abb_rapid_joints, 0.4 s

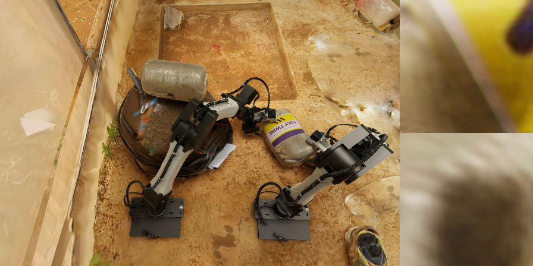R joints -57 101 56 -64 -32 -109, 193 -361 51, 29 53 -80, 75 -65 -15, 71. L joints -40 134 96 -24 33 49, 348 -187 22, -6 -67 -74, -99 12 -4, 64. Camera -195 48 957, 48 3 -88, 2 -100 -2
T_ROB_R: MoveAbsJ [-56.5,101.1,56.2,-64.4,-32.3,-108.7], vmax, fine, tool0;
T_ROB_R: g_MoveTo 71.0;
T_ROB_L: MoveAbsJ [-40.1,134.1,95.9,-23.7,33.3,49.0], vmax, fine, tool0;
T_ROB_L: g_MoveTo 64.0;

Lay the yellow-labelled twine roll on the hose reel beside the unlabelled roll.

T_ROB_R: MoveAbsJ [-56.5,96.3,53.1,-68.7,-42.5,-107.9], vmax, fine, tool0;
T_ROB_R: g_MoveTo 70.7;
T_ROB_L: MoveAbsJ [-40.8,129.2,94.7,-26.0,36.3,52.5], vmax, fine, tool0;
T_ROB_L: g_MoveTo 63.0;
